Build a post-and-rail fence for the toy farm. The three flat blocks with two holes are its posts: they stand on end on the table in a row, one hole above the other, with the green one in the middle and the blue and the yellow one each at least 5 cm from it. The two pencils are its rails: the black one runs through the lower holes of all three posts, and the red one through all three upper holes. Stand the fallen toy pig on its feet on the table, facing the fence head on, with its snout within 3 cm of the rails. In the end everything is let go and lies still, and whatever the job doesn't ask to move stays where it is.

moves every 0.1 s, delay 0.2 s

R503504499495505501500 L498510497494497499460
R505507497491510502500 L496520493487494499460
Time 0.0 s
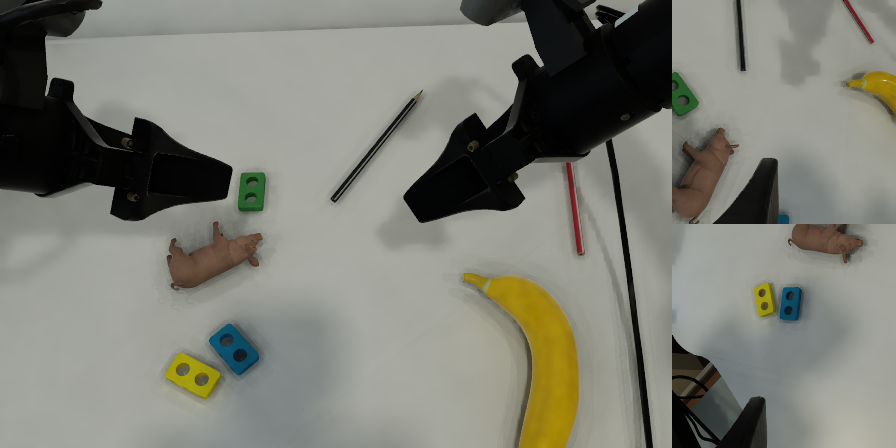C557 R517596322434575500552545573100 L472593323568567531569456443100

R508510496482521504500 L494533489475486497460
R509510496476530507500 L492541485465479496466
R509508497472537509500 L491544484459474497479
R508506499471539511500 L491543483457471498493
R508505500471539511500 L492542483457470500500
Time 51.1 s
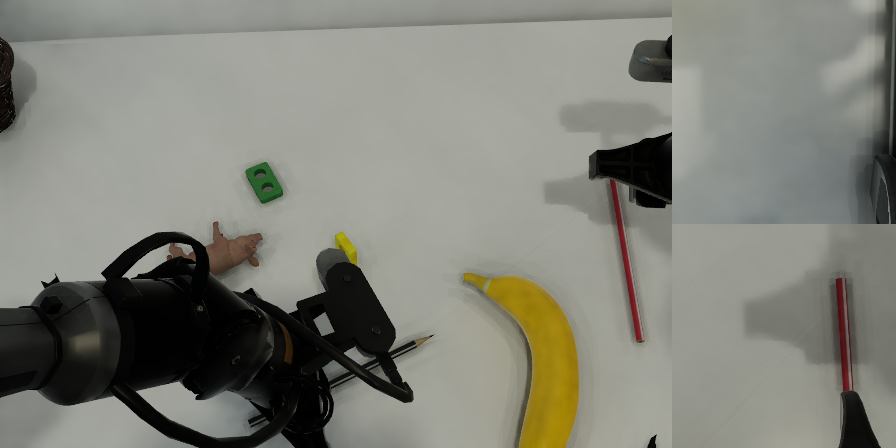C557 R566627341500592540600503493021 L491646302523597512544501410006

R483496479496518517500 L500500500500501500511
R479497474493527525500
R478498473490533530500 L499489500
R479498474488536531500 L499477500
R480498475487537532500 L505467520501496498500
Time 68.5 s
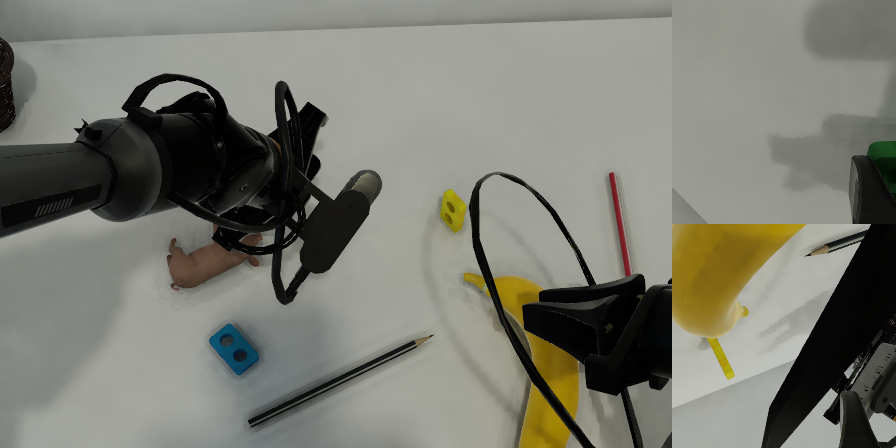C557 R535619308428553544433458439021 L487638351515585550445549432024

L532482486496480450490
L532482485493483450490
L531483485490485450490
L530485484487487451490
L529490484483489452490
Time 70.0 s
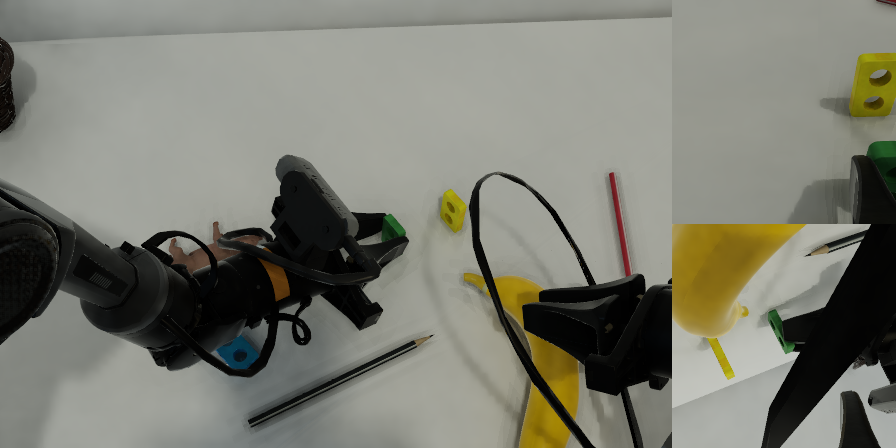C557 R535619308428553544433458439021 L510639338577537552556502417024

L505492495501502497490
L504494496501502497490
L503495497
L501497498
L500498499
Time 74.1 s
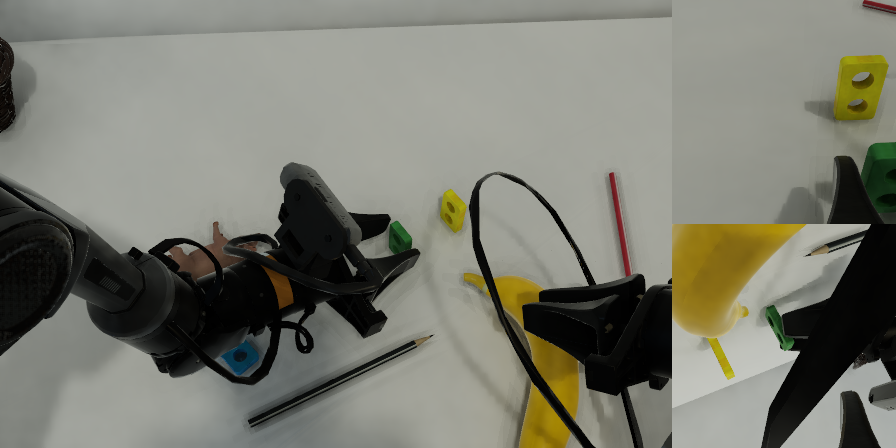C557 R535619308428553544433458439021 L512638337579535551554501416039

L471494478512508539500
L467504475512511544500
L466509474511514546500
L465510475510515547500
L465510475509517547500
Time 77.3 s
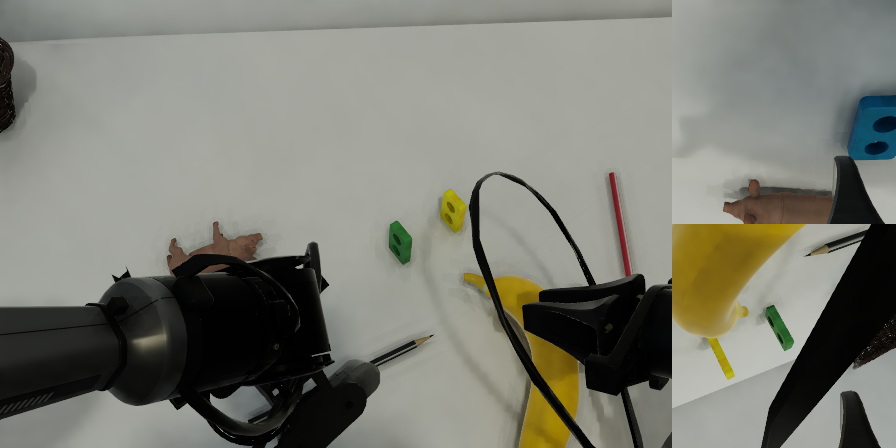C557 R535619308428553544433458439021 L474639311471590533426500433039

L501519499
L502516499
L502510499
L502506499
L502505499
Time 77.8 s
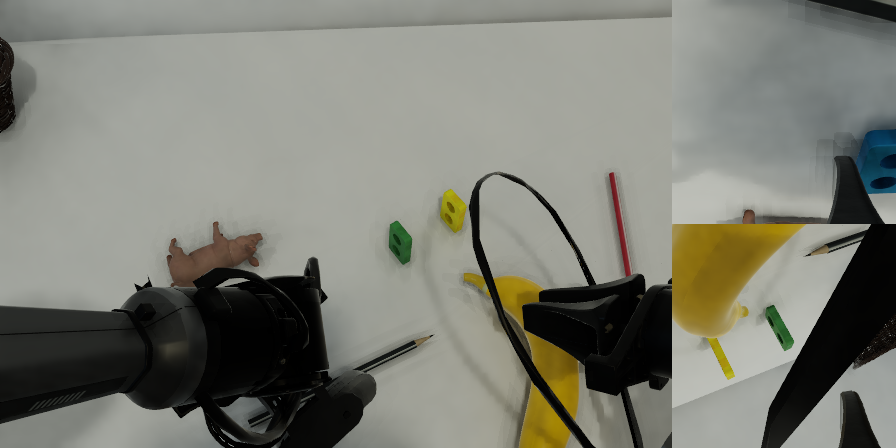C557 R535619308428553544433458439021 L474644311470589533425500433039

L502504499
L502504499
L502504499
L501503499
L500502499
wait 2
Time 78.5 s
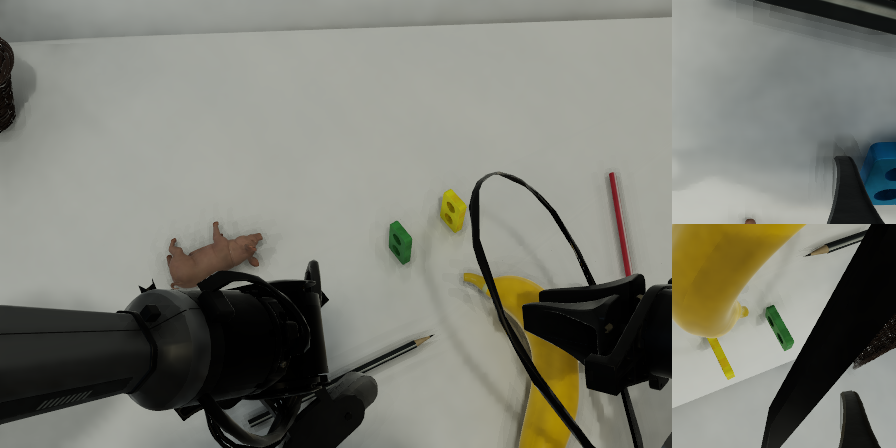C557 R535619308428553544433458439021 L474646311471590533426500433039

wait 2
L499500499500500501460
L499500499500500501460
L500500500500500500475
L500501500500500500476
L500501500500500500476
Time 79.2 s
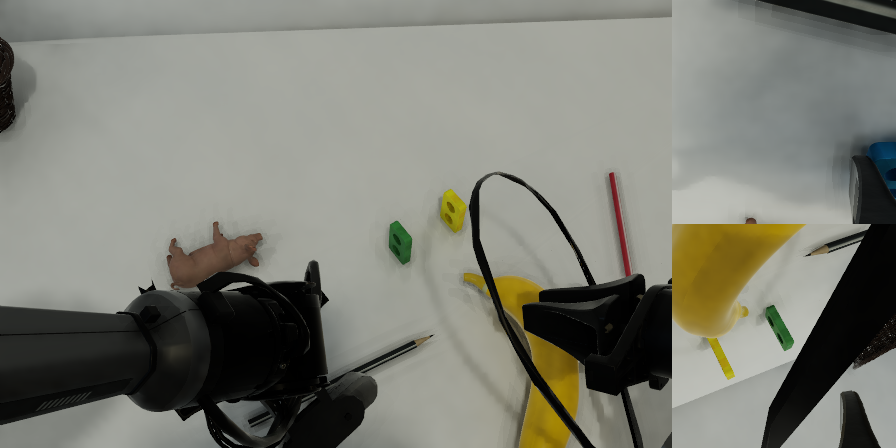C557 R535619308428553544433458439021 L474645311471590534425501433024

L500500499500500500476
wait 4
L502492501501498496490
L503483502503497492490
L509478506506491478490
L516475511509486465490
L522477514510481456490
L525478516509479453490
L526480517506477452490
L526480518504477452490
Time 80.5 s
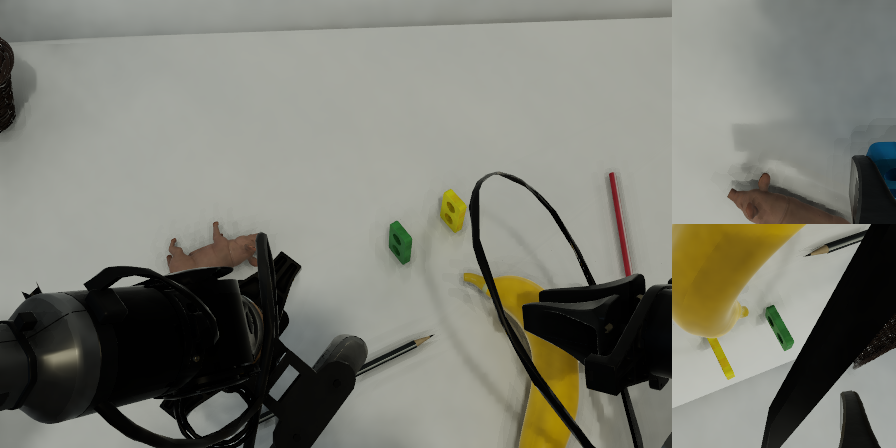C557 R535619308428553544433458439021 L477640313497592538442530424024

L526481519501477451490
L527480519499477451490
L527481520496477451490
L527482520493478451490
L526487520489481452490
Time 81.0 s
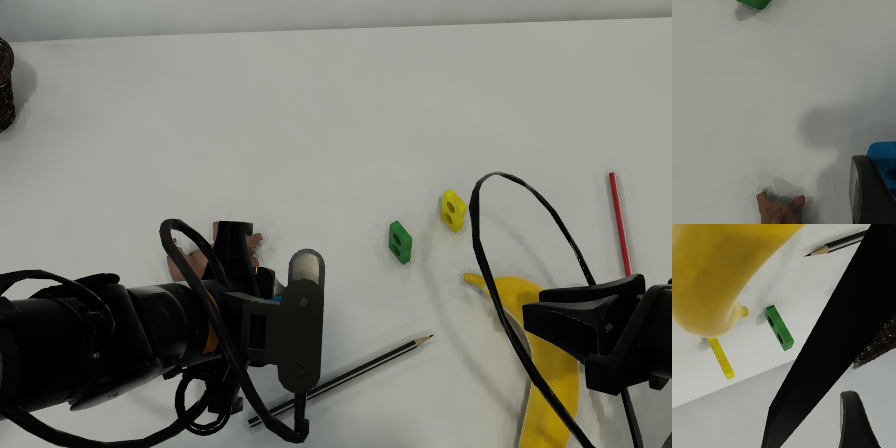C557 R535619308427553544433458439021 L486636318540579546499550414024

L525489520487482452490
L522492519486485457490
L520495517487488463490
L514500515490491474490
L511503513493494482490
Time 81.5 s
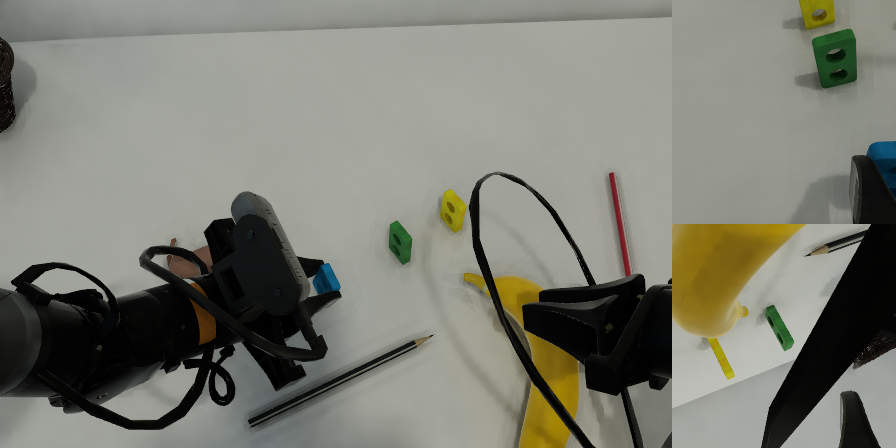C557 R535619308427553544433458439021 L495636324569554548546518413024

L506499512498496490490
L504493512501497494490
L503490511503498496490
L503490511503498497490
L503490511503498497490
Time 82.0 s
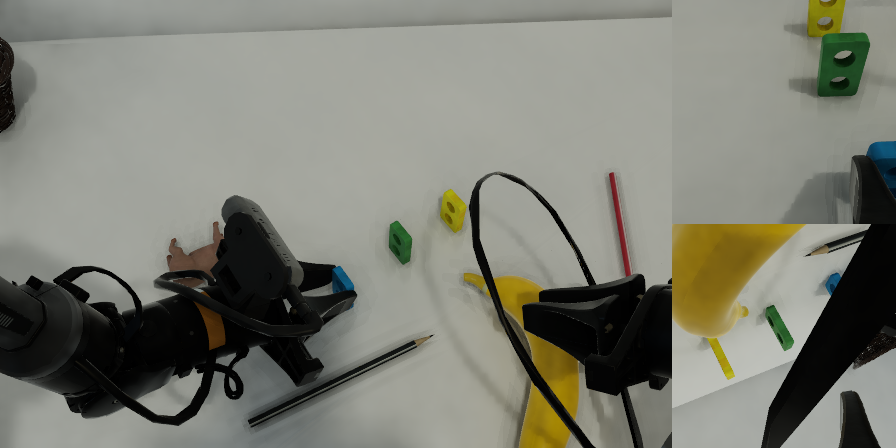C557 R535619308427553544433458439021 L498639325575548547553500415024

L502490510503498497490
L502492508503499498490
L501495505
L500497503
L500498501
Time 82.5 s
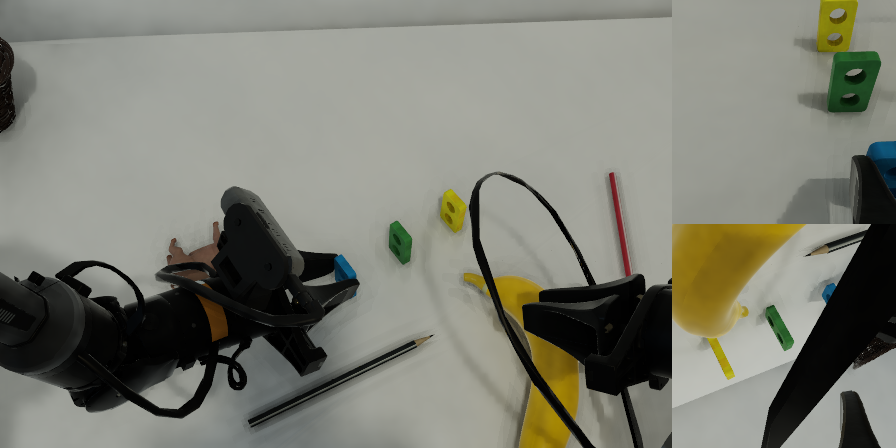C557 R535619308427553544433458439021 L498637327575545549554500416024

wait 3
L500502500
L500505500
L500507501
L499509501
L499507500
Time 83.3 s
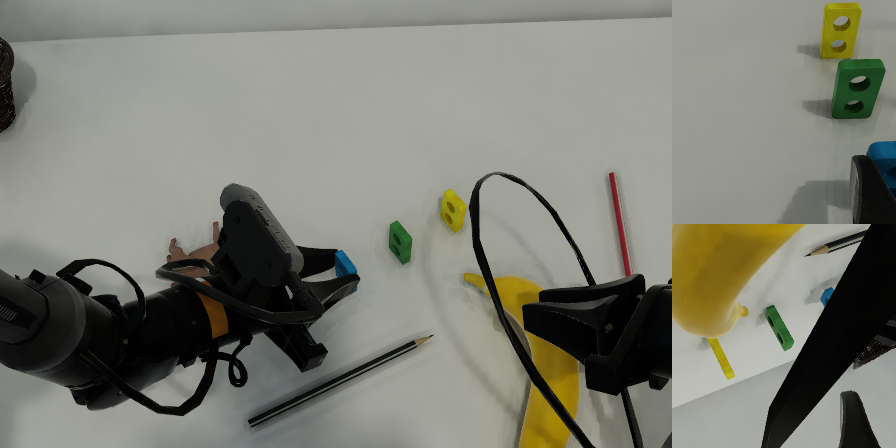C557 R535619308427553544433458439021 L499637327575544549554501416024

L499505500
L499503500
L499503500
L499503500
L499503500
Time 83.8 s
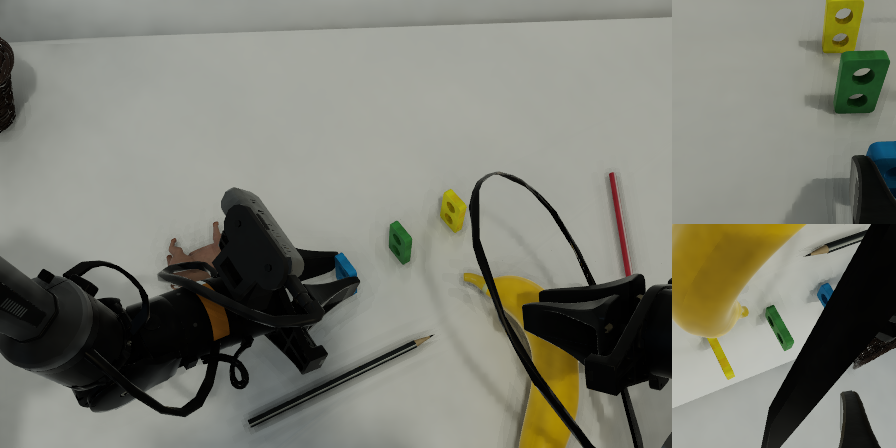C557 R535619308427553544433458439021 L498639328575544549554501416024

L500503499
hold
hold
hold
hold
R492503499500493498500 L500500500500500500516
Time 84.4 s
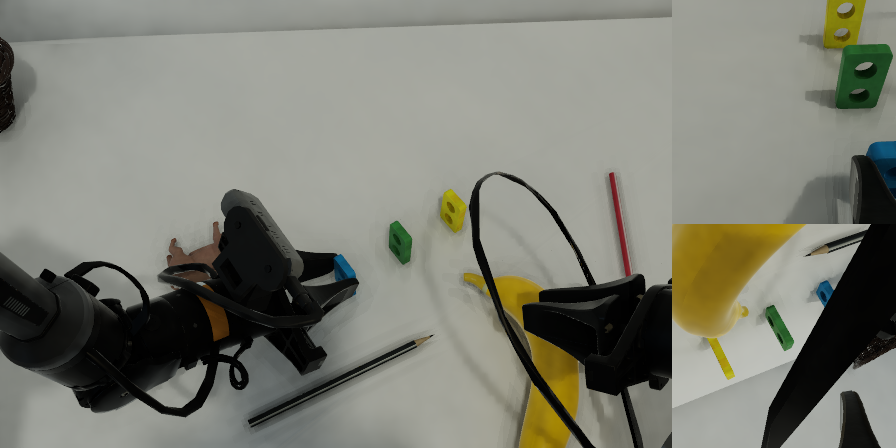C557 R535619308427553544433458439021 L498639328575544549555501416024

R485505497501486496500 L500500500500500500516
R477507495508473491500 L500500500500500500513
R472507494514463487500
R471507493520457486500 L500488500
R472507492523455486500 L500477500
R474507492525454488500 L483462508503494499500
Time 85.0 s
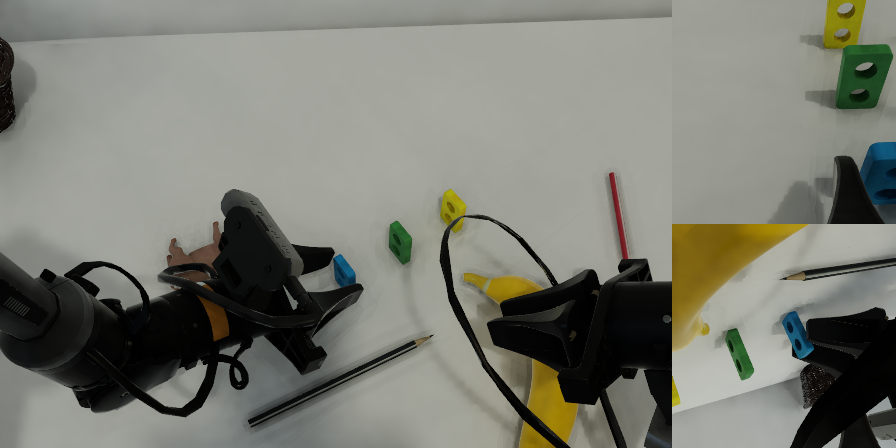C557 R527622306423558525450468420021 L498639328575544549555501416039

R476506493526454489500 L466454515507489497500
R478506493527454491500 L448458523508483497500
R479506493527454492500 L438466526506480497500
R479506494527453494500 L432475528505479498500
R480506494527453495500 L430479528504478499500
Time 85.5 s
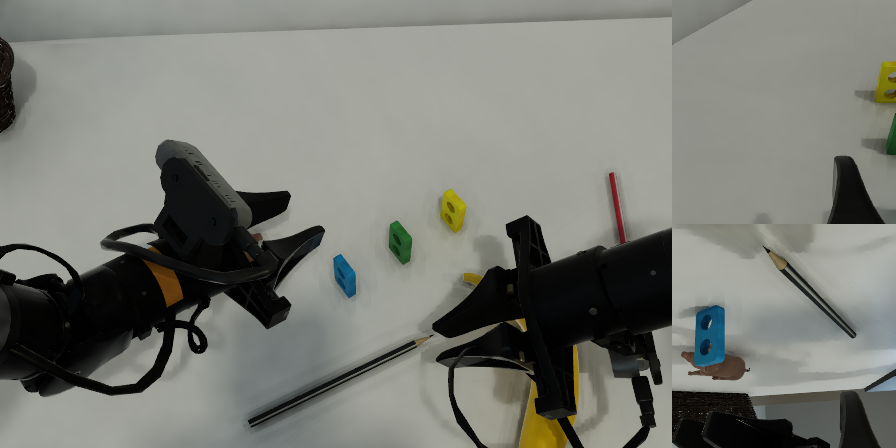C557 R517625304425566497507503400021 L487623335569535563566506425039

R481506495528453496500 L430485528503478499500
R482506495528453497500 L430488528502479499500
R482505495527453498500 L438496526501481500500
R482505496527453499500 L446499524500484500500
R482505496527453500500 L463507517498490500500
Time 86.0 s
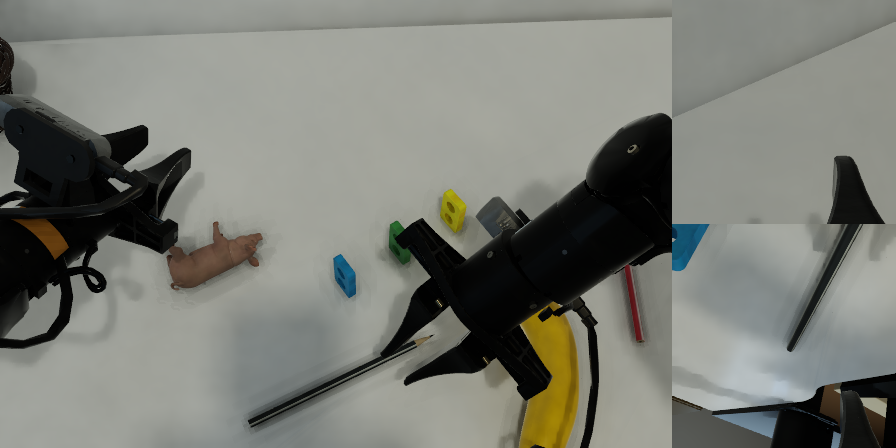C557 R509628301438575477565533432021 L457615348545528585587508451039

R483506497526452501500 L475513511496493500500
R483506497526452501500 L488511505496497500500
R483505497525452501500 L495507502
R483505498525452501500 L498503501
R483505499524451501500 L500503500
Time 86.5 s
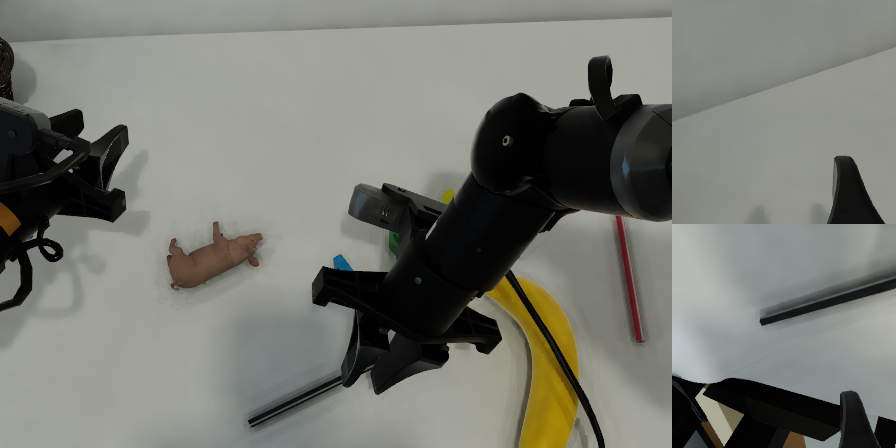C557 R501631299456584469589546499021 L445616354534529589592507462039

R483505499524451501500 L500503500
R483505499523450501500 L500503499
R482505500522450501500 L500503499
R482505501522450501500 L500502499
R482505501521450500500 L500501500
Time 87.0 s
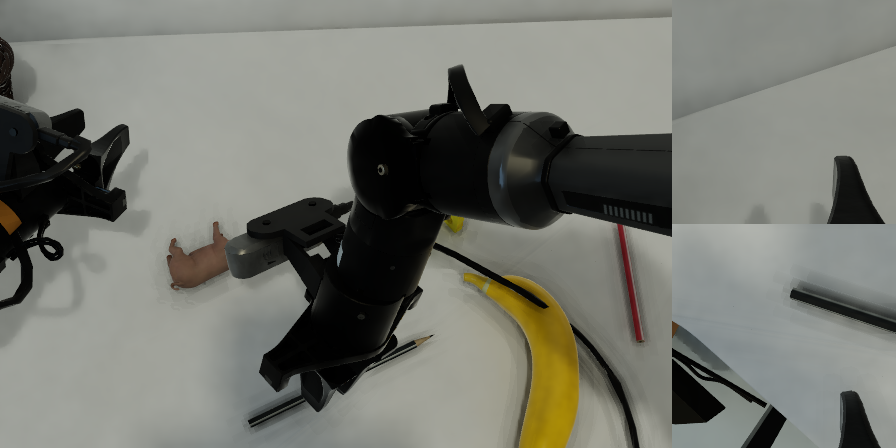C557 R493634297475593472564538567021 L445617354535530589592507462039

R481504501521450499500
R481505501520450498500
R480505501520450498500
R482505502517455497500
R483504502515460497500
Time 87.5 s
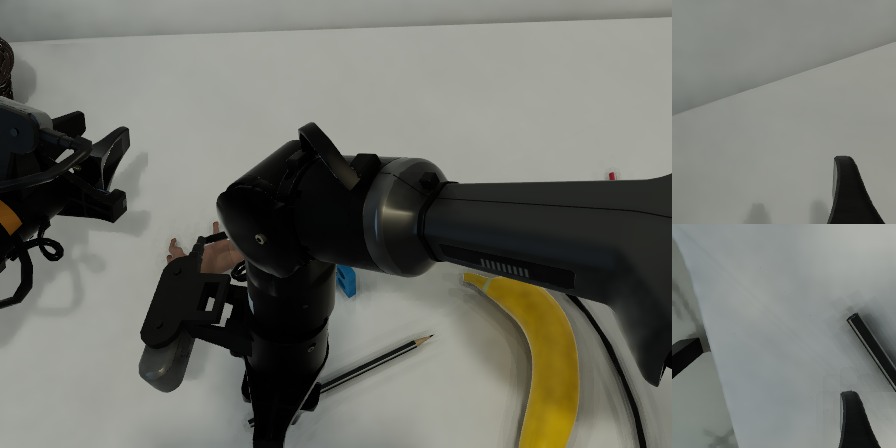C557 R485638296492598484504516599021 L445617354534531589592507462039

R487504503511471497500
R489503504509479498500
R492501504506488499500
R495498504504493500500
R496496504503496501500
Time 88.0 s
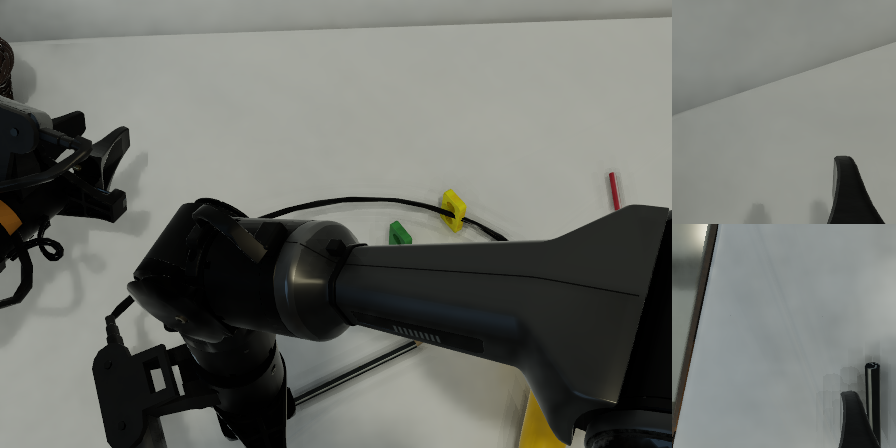C557 R480641295501600497461503592021 L445617354534531589592507462039

R496495504502497502500
R496495504502498502500
R496495504502498502500
R497496504
R497497503
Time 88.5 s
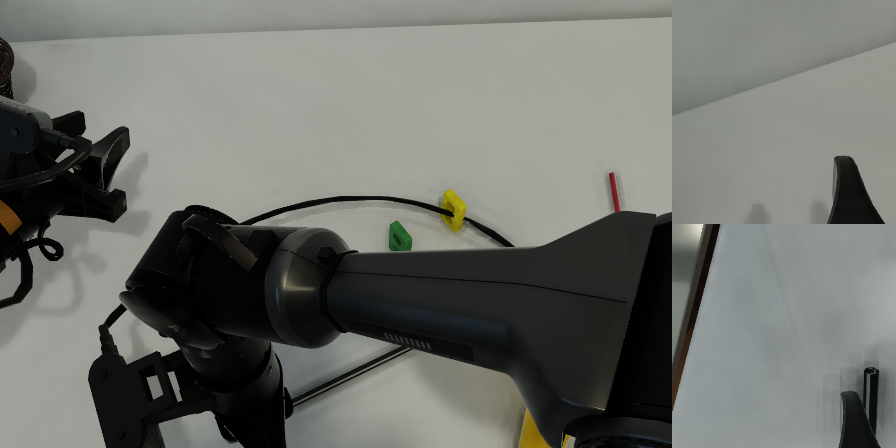C557 R480641295501600498457503590021 L445617354534531589592507462039

R498497502
R498497501
R498498501
hold
hold
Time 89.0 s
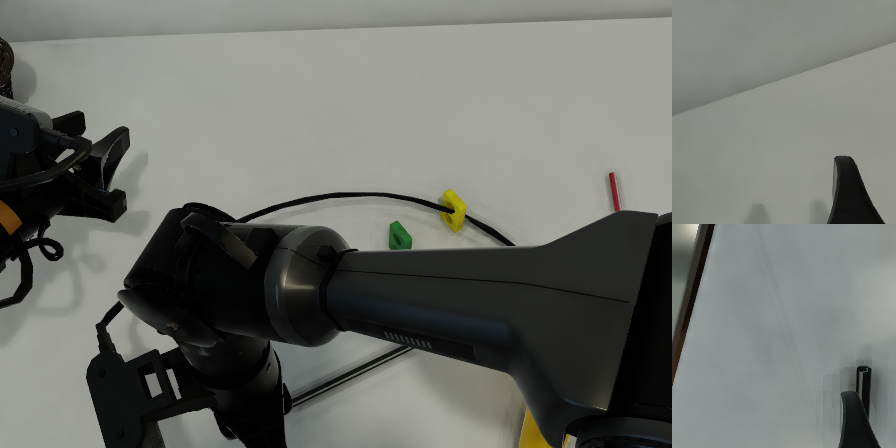C557 R480641296501600499456502590021 L445617354534531589592507462039

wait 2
R500504500
R500509500
R500515500
R501520500
R503522499
R503521499
R503515499
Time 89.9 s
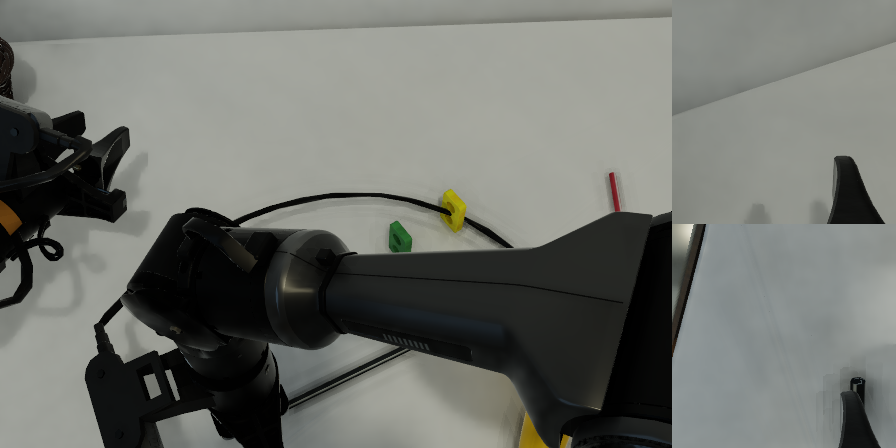C557 R479643296499600500456500590021 L445617354534531589592507462039

R503511499
R504508499
R504508499
R504508499
R504508499
R504507499
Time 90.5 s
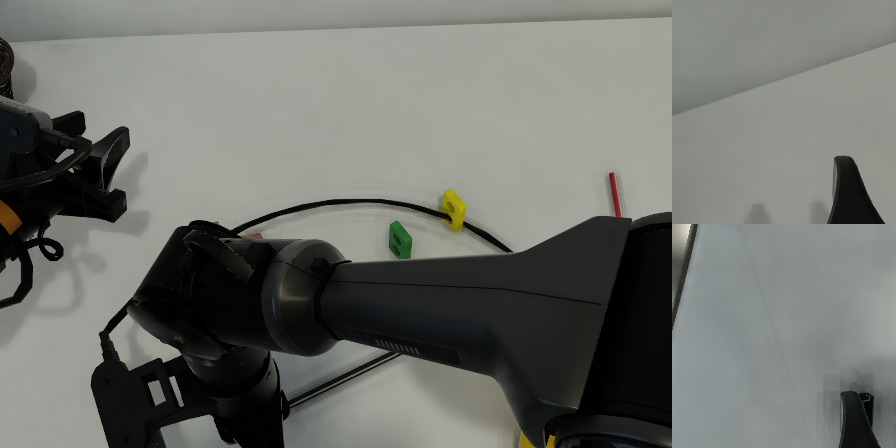C557 R478645296499600500456500590021 L445617354534531589592507462039

R502504499
R501503499
R502503500
R502502500
R501502500
R501502499500500499479
R501502499500500499479
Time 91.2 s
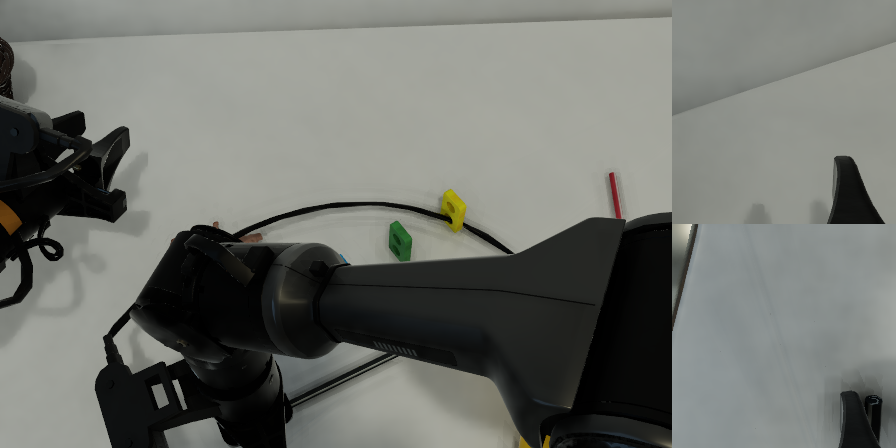C557 R479647296500600499456501590021 L445617354534531589592507462039

R502502498499500499492
R502501498499500499495
R502502498499500499495
R502502498499500499495
R502501498
R502502498
R502502498
R502501498
R502501499
R502501499
hold
R502489500500501501495
R503476501501501503495
R510453507503507508495 L511501498498501500500
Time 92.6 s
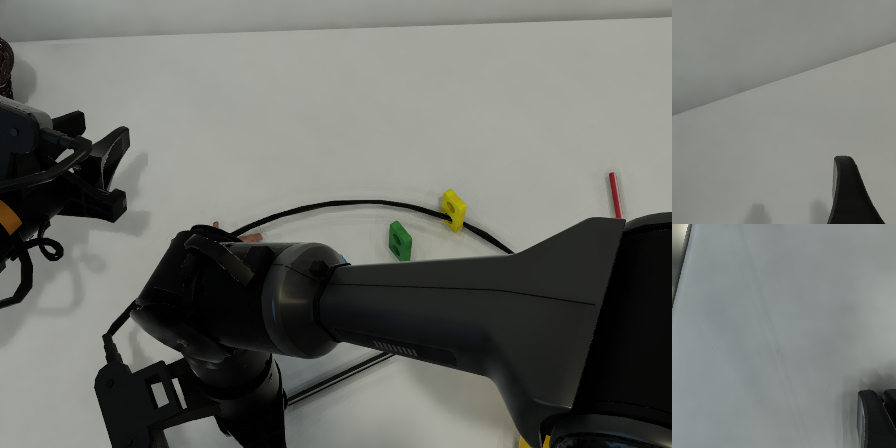C557 R479647296499600500456500590006 L445617354534531589592507462039

R513430515505512513495 L523501496496502500500
R522420527505523517495 L541501493487498498500
R531422535504531518495 L552499491480494495500
R541433541502540518495 L555499490472490489500
R546441544501545518495 L553501489466486483500
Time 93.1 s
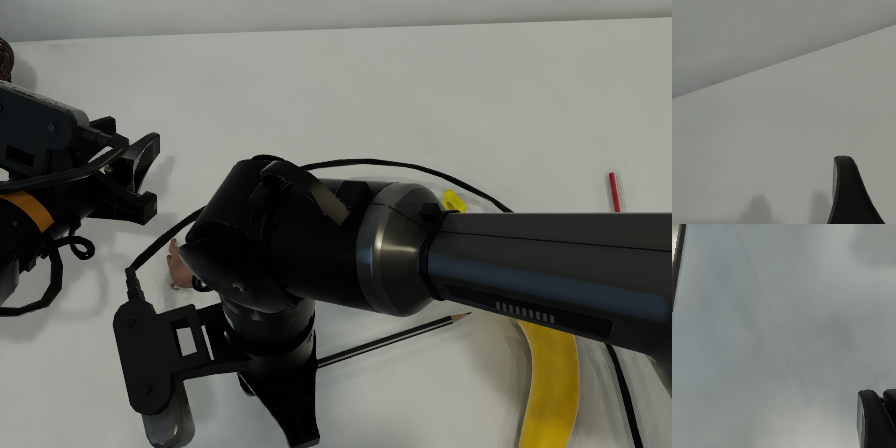C557 R486629301489599505470492595006 L454618353535538585592504460039

R549450546500548517495 L550502488462485478500
R551456547499549517495 L548503486459485474500
R551463549498550516495 L545503485458487472500
R551468550498551516495 L544505485457488471500
R551474550498551516495 L543507485457492471500
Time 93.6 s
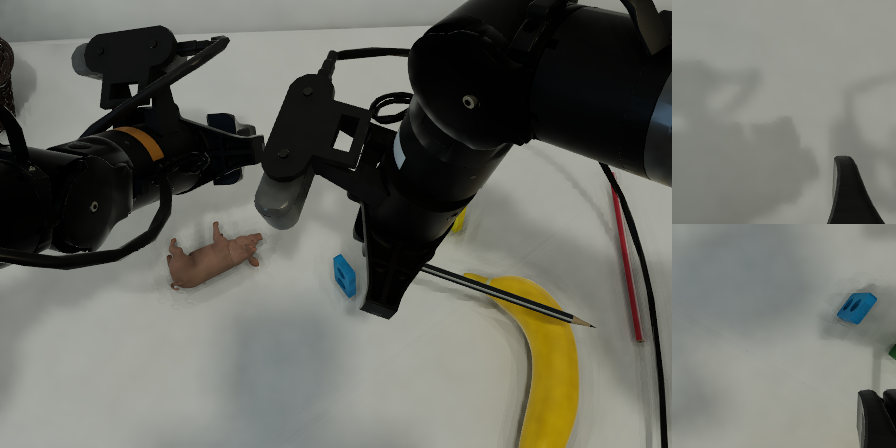C557 R507611319478596516535492593006 L475618350535566567593466485039

R552478550498551516495 L541506485457494471500
R553482551498550516495 L538505486457496471500
R553484553498550516495 L537503487458497470500
R554488555498550516495 L533503487463499473500
R554493557498550516495 L529502488467501475500
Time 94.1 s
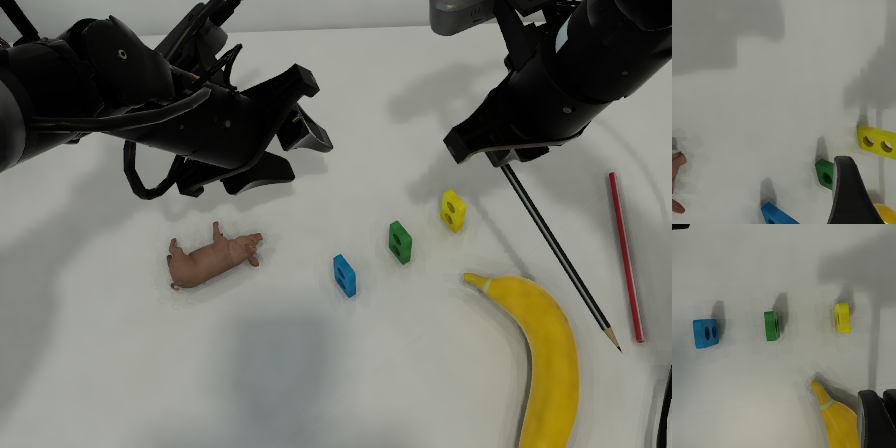C557 R531607338479594526589508545006 L492620346558576529572435526039

R556499559497550516495 L522502491476502482500
R557504560497549517495 L517501492483502487500
R557511559497547516495 L510500494490501492500
R556516557497545516495 L506498496495501495500
R551525554496541514495 L503497498498501497500
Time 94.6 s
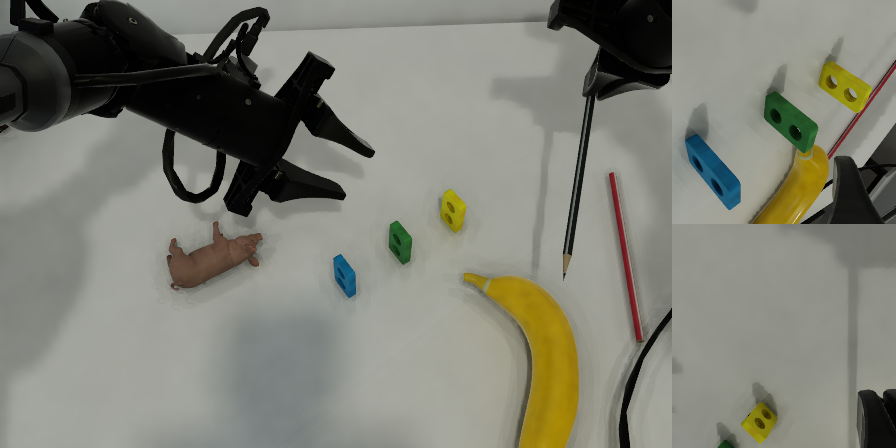C557 R555612359482594529593525475006 L501622343577564504554433551039

R548532551496537513495 L502497498
R539541543495530511495 L501498498
R532547537495525509495 L501498498
R520543527496516506495 L501498498
R511537520497510504495 L501499498
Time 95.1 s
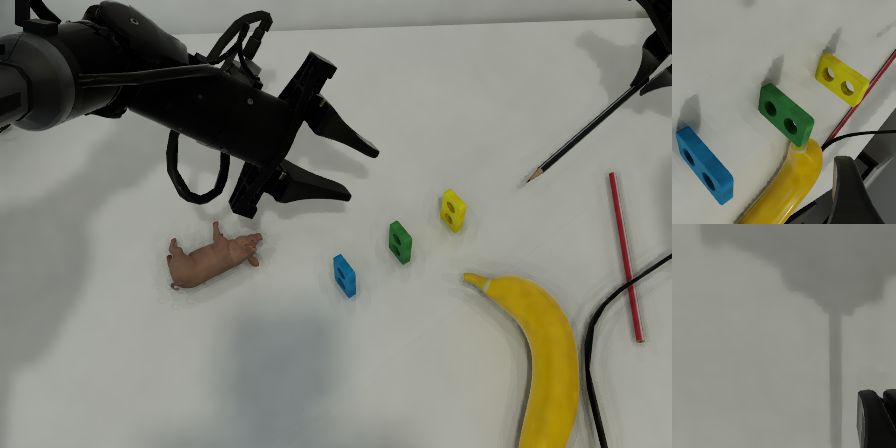C557 R575633376483595525562530427006 L502622343578562502552433553039

R500515511500505501495
R492498505503502499495
R488495500504501498495
R486495496503500498495
R485495495
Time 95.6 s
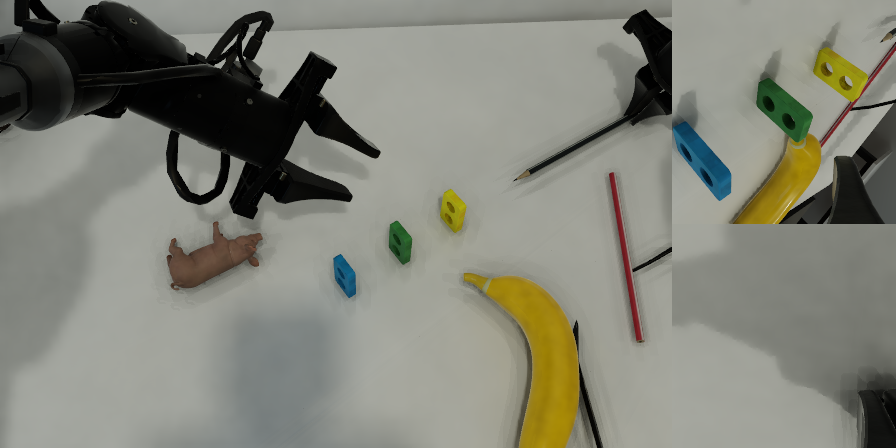C557 R578646379482596521551527418006 L502622343579561501552433553039

R487495496
R491495497
R492495498501498499495
R494495499
R495495500
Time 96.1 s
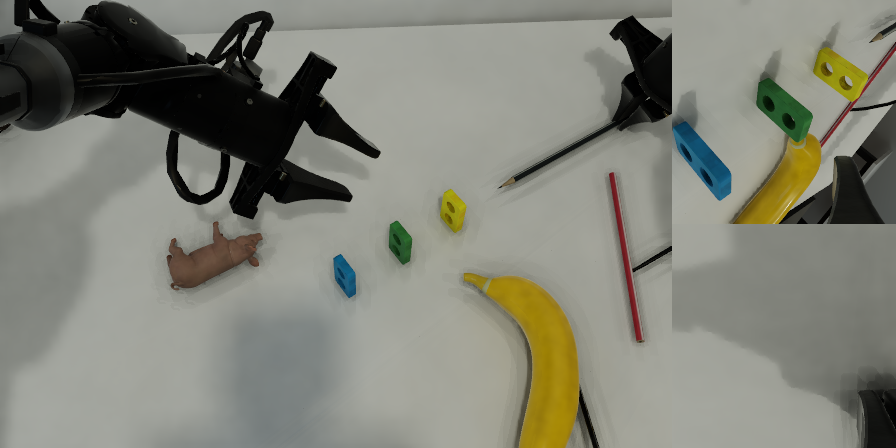C557 R574646377483596522551528418006 L502622343579561501552433553039

R496495501
R496495501
R496495501
R496495501
R498496501
R500496501
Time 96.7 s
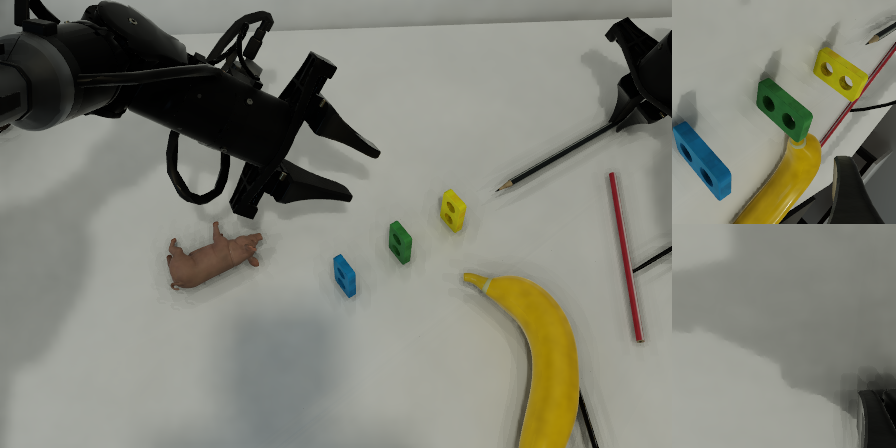C557 R573646377483596522552527419006 L502622343579561501552433553039

R501496501
R502496501
R502496501
R501497502
R501497502
R501498502
R501498501
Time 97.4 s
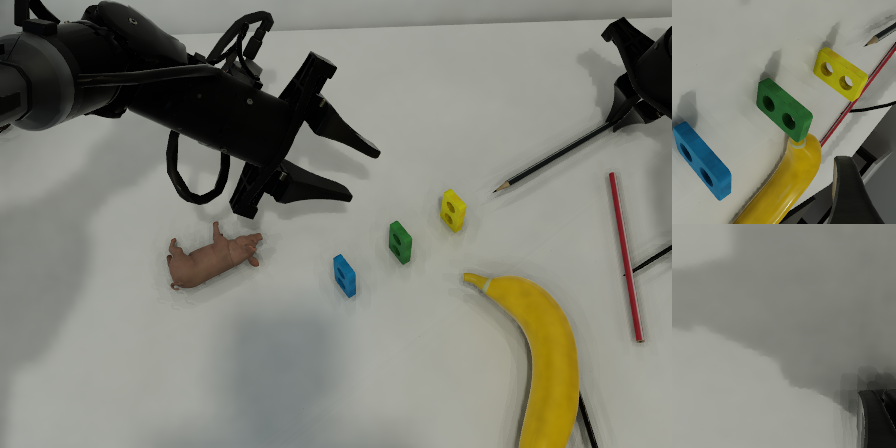C557 R572646377483596522553527419006 L502622343579561501552433553039

R500498502
R500498501
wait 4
R497499499
R494499497
R492499495
R491501492
R491502492
R492502494
R492502495
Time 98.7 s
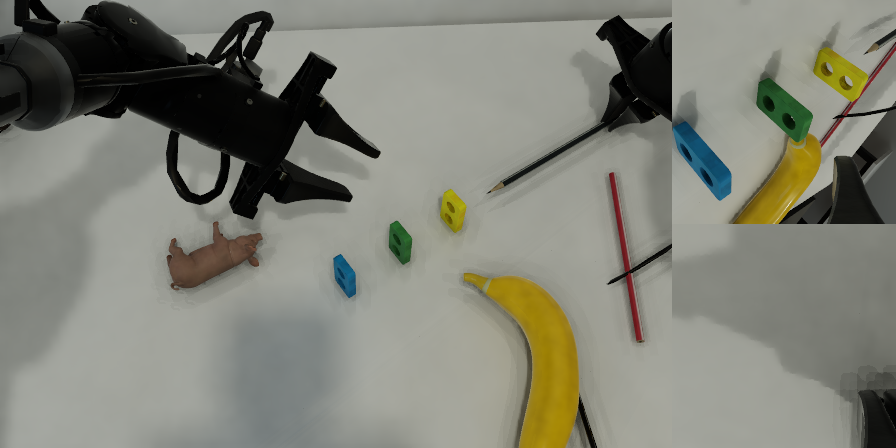C557 R570644375483596521553527420006 L502622343579561501552433553039

R492503495
R493504495
R493504495
R493503495
R492503495
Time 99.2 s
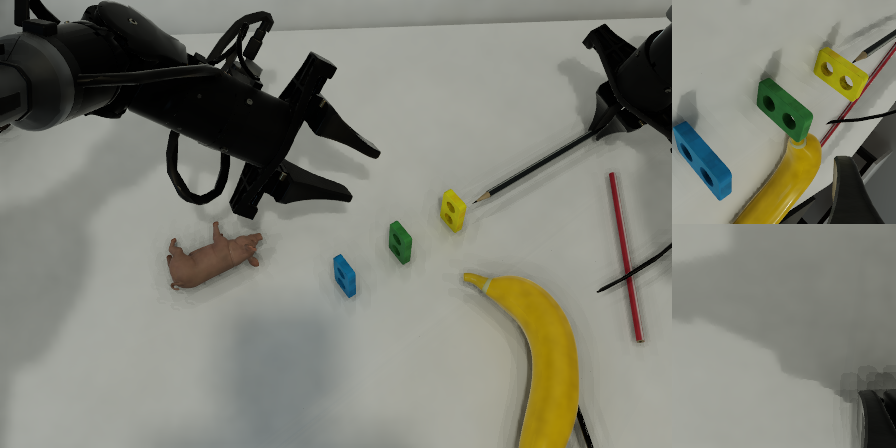C557 R566644372483596521553527420006 L502622343579561501552433553039

R495503498
R498503499
R500502500
R501502500
R501502501
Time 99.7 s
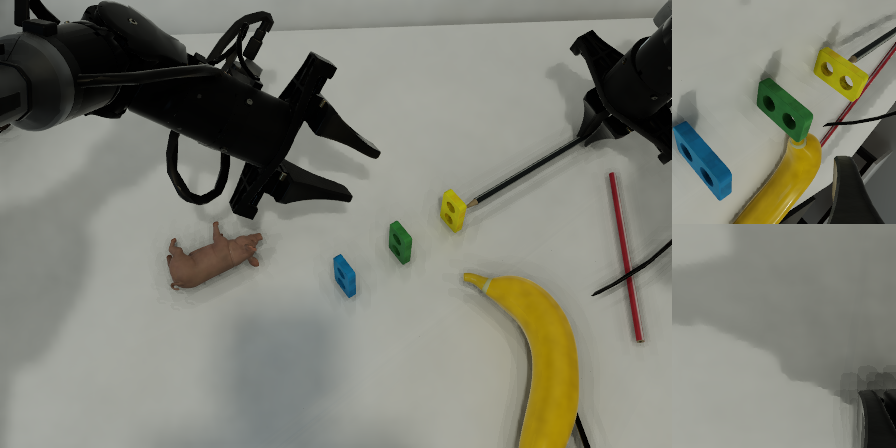C557 R563644371483596521553527420006 L502622343579561501552433553039

R501503501
R501502500
R501502500
hold
hold
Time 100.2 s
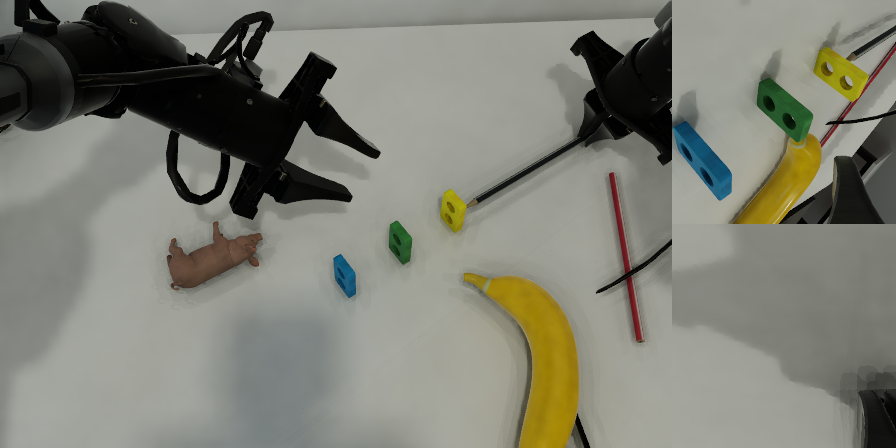C557 R564645371483596522553527420006 L502622343579561501552433553039

hold
R496501497
R492501495
R490501493
R488499493
R488498493
